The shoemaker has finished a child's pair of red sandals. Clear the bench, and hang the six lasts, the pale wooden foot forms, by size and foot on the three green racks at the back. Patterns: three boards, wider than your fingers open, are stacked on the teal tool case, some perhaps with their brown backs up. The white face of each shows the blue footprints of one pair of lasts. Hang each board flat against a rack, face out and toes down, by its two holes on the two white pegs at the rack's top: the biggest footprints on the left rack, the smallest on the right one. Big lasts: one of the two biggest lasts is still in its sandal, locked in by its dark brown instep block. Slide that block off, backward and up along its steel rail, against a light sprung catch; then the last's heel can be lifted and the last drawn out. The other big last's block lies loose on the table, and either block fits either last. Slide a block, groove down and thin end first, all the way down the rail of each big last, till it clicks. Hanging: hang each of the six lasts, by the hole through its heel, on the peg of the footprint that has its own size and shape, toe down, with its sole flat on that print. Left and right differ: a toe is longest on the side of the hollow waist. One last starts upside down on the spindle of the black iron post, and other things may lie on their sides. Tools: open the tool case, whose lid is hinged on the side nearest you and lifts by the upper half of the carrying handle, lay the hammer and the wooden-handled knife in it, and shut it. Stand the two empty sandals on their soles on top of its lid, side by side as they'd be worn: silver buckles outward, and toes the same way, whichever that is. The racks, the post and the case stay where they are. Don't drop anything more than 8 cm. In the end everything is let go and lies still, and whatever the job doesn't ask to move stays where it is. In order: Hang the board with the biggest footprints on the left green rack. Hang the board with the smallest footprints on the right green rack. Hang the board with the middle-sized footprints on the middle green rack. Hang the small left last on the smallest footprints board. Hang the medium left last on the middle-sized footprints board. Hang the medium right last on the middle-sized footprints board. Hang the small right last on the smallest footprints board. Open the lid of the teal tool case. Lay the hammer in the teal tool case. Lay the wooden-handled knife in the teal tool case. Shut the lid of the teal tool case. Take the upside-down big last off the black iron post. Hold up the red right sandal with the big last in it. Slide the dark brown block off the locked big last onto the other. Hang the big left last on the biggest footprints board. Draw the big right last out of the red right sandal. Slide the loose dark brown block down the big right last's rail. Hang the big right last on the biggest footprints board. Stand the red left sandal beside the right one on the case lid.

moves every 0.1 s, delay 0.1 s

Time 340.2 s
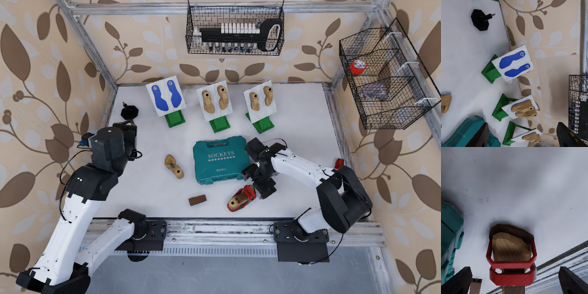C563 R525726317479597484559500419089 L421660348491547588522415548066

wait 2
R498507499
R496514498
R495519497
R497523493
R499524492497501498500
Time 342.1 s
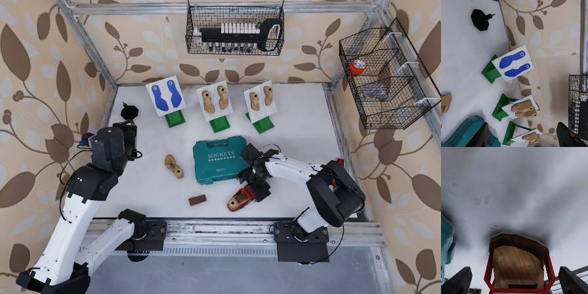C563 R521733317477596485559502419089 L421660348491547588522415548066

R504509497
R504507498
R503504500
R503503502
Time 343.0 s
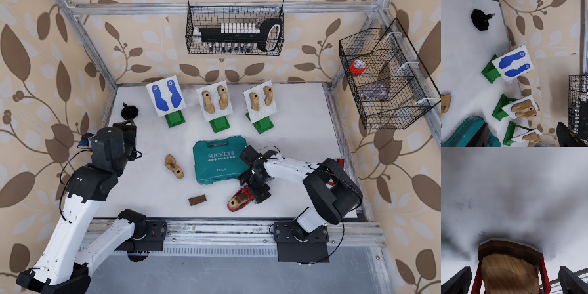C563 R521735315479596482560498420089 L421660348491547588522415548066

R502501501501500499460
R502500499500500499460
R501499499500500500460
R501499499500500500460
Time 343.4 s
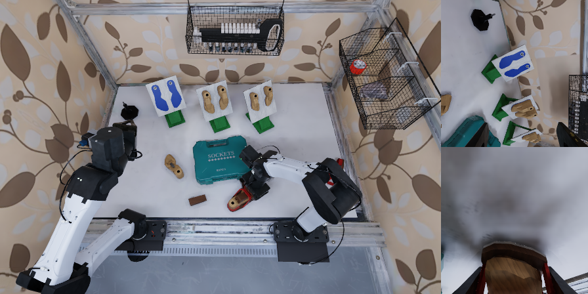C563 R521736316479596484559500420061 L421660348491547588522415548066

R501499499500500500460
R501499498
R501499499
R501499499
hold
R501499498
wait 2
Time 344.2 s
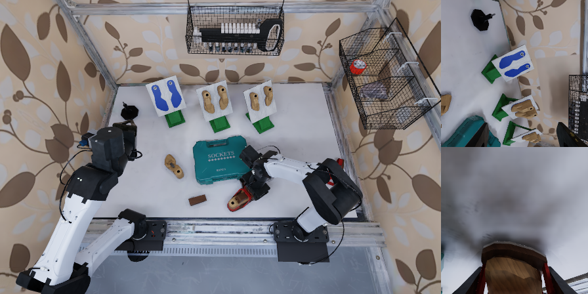C563 R521736316478596484559500419061 L421660348491547588522415548066

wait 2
R499494501500500500490 L507502498500504503500
R498488503502500501490 L514503497501507505500
R498477503 L527506495501513509479
R496466502 L536507494502517513479
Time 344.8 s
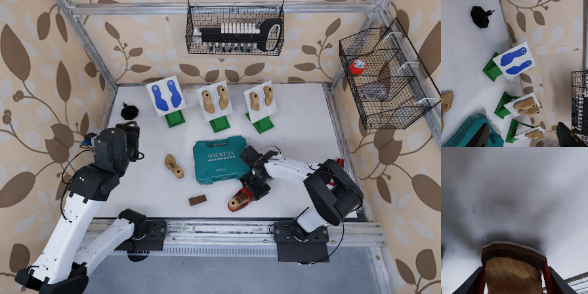C563 R523735316481597486559500419061 L425662348495549587528417548056

R493469503501500504490 L525502496503512510489
R494469503500500505490 L525502496504511511500
R497471501499499504490 L527502497504511512500
R497475501498499504490 L525502497503511510500
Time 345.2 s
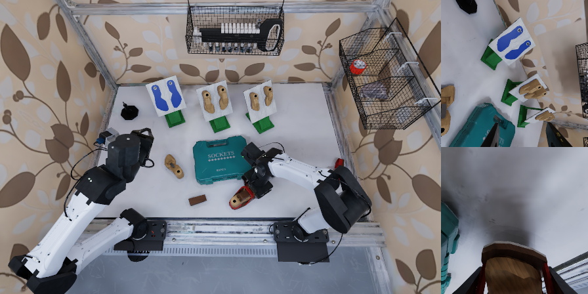C563 R524728316482597487559500419061 L436664345506547588544420540046

R499466503499497505490 L527503497504512511500
R503458504499495505490 L528505498504512512500
R502461502499494505490 L527506497503511511500
R504462510497493505490 L529506498503512512500
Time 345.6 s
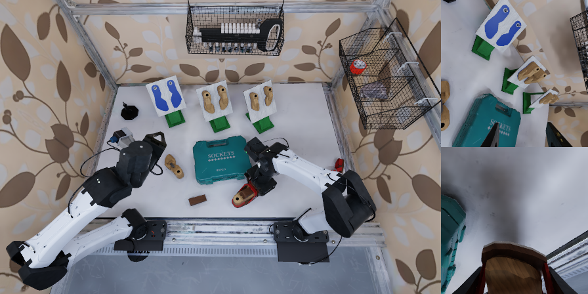C563 R526719318481597487559501420061 L447667343515546588557424530046

R507465516495493504490 L530505498504513512500
R505471517494494504490 L527504498504512511500
R503477523495494506490 L527504497504512510500
R504484525494494507490 L527503498504512510500
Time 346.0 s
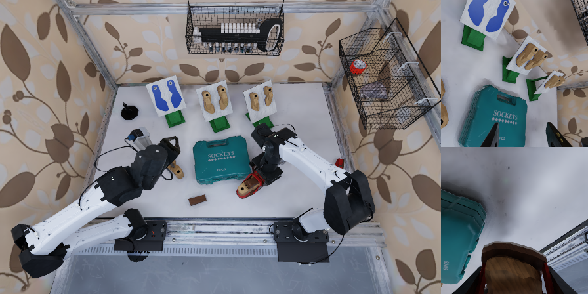C563 R531711325482597485561499421061 L455669342521547586568430521046

R503486529494495508490 L529504497503513511500
R503493535495496509490 L531506497503514512500
R501499535496497510490 L532505496504515512500
R500504531495498511490 L530503496504514510500
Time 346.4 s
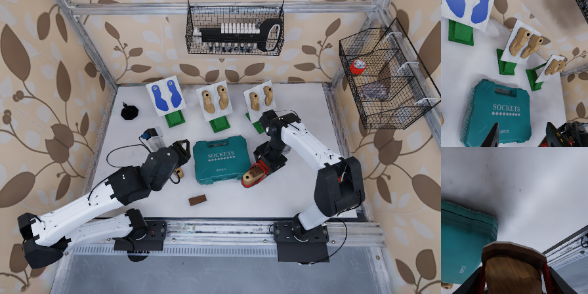C563 R536711336481596481561496421061 L465672340528548583578438510046

R500505526496499511490 L535504496504517511500
R499505523497499511490 L541507495504519512500
R495500516499498510490 L547508493504522514500
R491496511500498509490 L549506492504524514500
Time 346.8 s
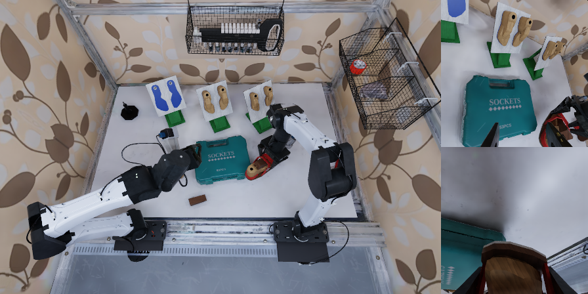C563 R540715342478595476560494420061 L475677339534551579586449495046

R488493507501498509490 L549502493504524513500
R487492507501499508490 L550497494505524512500
R487493506501499508490 L551496493505525511500
R487493506501499508490 L551498492505526512500
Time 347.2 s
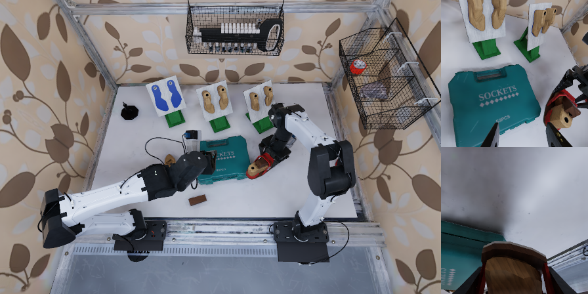C563 R540715343477594477561495421061 L489682337542556571590464475046

R490494504500499507490 L549499492505526512500
R492497502499500505490 L549499491505526512500
R495499500 L548500491504526512500
R498500499 L548500491504526512500
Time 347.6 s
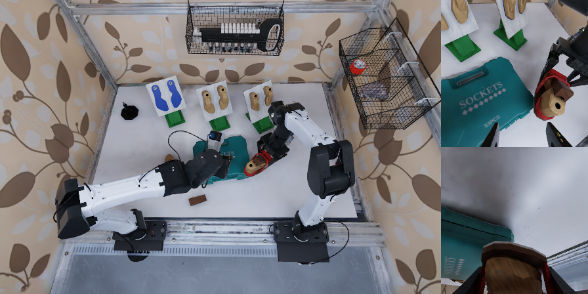C563 R537714344471593477561499421061 L502685335549561562586478454046

L546501491504526513500
L543504490504525514500
L530503490503519510500
L525505491502519510500
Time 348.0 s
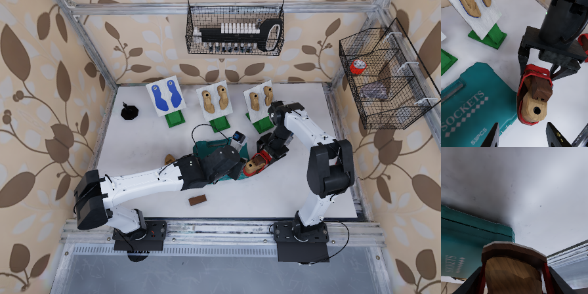C563 R537713344471593477561500421061 L514687334554565553576490436046

L522505492502518510500
L522502494501516509500
L518503496501514508500
L513504497501512508500
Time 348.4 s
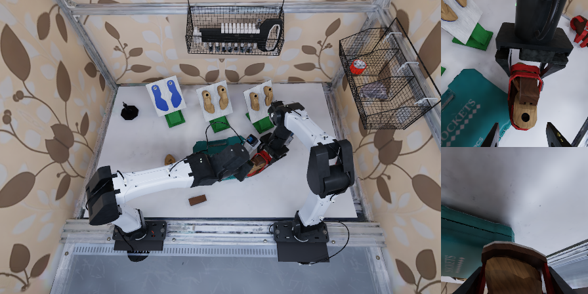C563 R537713344471593476561499421061 L520689333555569547567497426046

L511505499500509505500
L510506500500506503500
L510506501499504502500
L510504503499503501500
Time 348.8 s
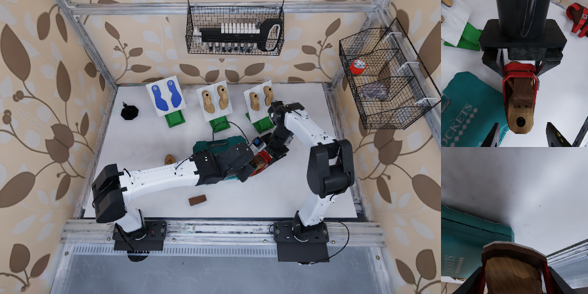C563 R537713344471593476561499421061 L521692332554572544562501422046

L511503504
L511501505
L509498504
L509495504501502497500
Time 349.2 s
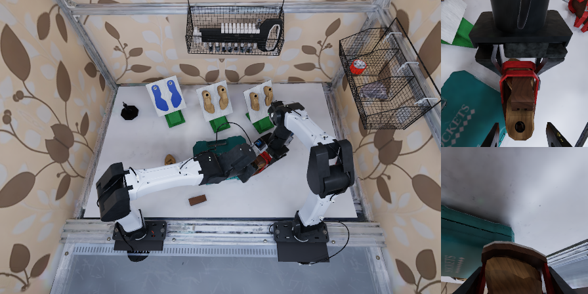C563 R537713344471593476561499421061 L522695333553574543562501421046

L508492503501502497500
L508493503501502497500
L507494503
L507494503
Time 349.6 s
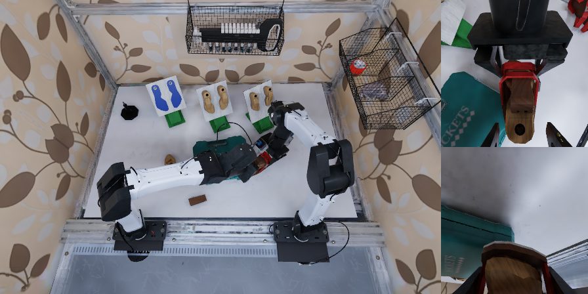C563 R537713344471593476561499421061 L523694333554573543561501421046

L506494502
L505495502
L503498501
hold
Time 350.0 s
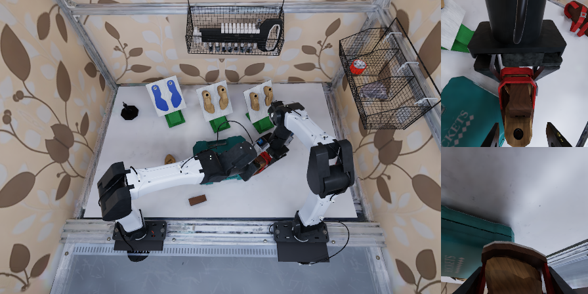C563 R537713344471593476561499421061 L525692333556572542560500420046

hold
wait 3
L504505503
L508511506499499500500
L510515509
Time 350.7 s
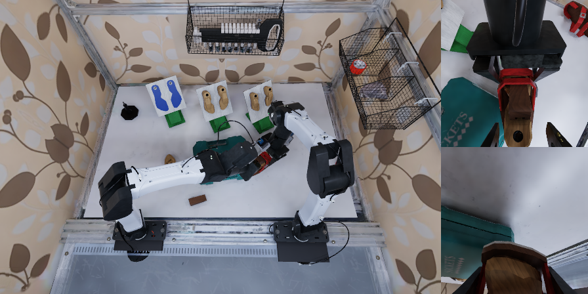C563 R537713344471593476562499421061 L526694334555572542560500420046

L510514509
L508510507
L507503505
L506501504
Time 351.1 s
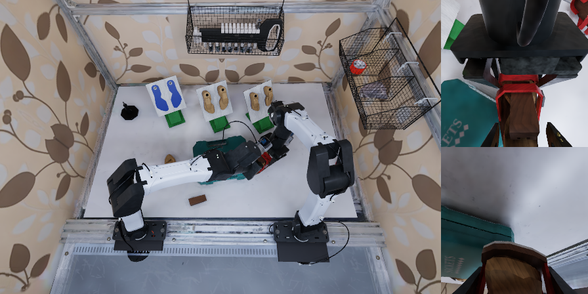C563 R537713344471593476562499421061 L528699337554573542561500421046

L506502504
L506504504
L506506504
L506507504500500499500
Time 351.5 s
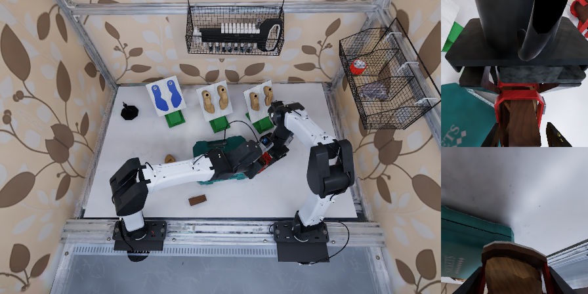C563 R537713344471593476562499421061 L529700338555572542561500421046

L505504503
L503501502
hold
hold
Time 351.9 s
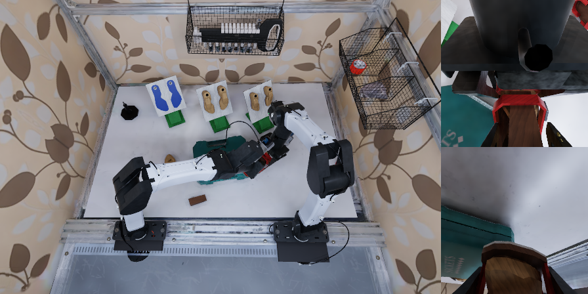C563 R537713344471593476562499421061 L531701338555572542561499421046

hold
hold
hold
L500500500500500500460
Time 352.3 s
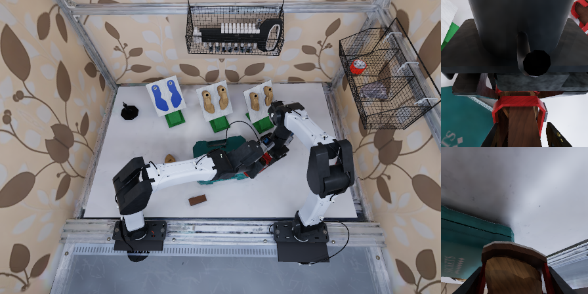C563 R537713344471593476562499421061 L531701339556572542561499421046

L500500500500500500460
L499500500500500500476
L500500500500500500476
L499500500500500500476
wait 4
R502501503502500499490 L498500498
R505503505503500497490 L497499496499501501490
R507504507504500496490 L495498494
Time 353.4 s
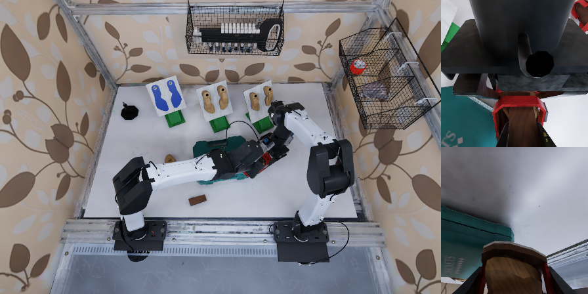C563 R537714344472593477562499421061 L531701339556572542561499421025

R508505509504500496490 L493497492
R506504509504500497490 L491495491
R505504508504500498490 L488493489
R504503507503500498490 L485491488
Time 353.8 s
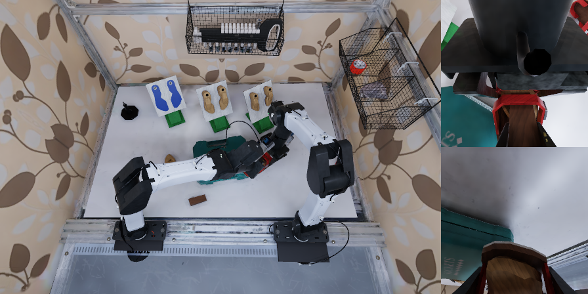C563 R537714344472593477562499421061 L531701338556572542561499421025

R503503506503500498490 L482489487
R503503505503500498490 L478488485
R505503506503500497490 L476487483
R506503506503500497490 L475485481
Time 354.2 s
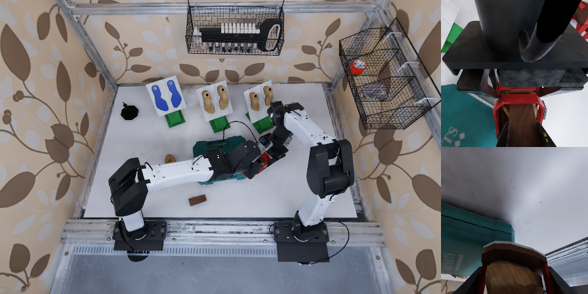C563 R535713343469592475562499421061 L528699337557571542561498421025

R509504507504500496490 L474483479
R511505509505499495490 L476484481
R513506511506499495490 L476483482
R510504508504499496490 L480485485
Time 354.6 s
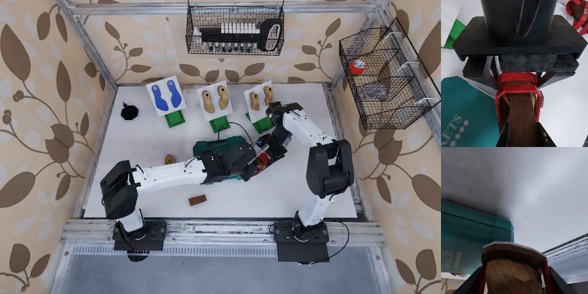C563 R536713343471592475561498421061 L524696333556572541560498420025

R504503504503499498490 L483490488
R502502503 L486493490
R501501502 L487494490
R500501502501499501490 L486495490
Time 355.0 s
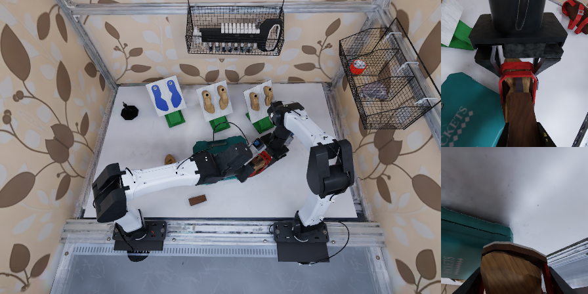C563 R537713344472593476561498421061 L522693332557571541560498420025

R500500501 L485496490500498501490
R499500501 L485496490
L487496492
L490498493
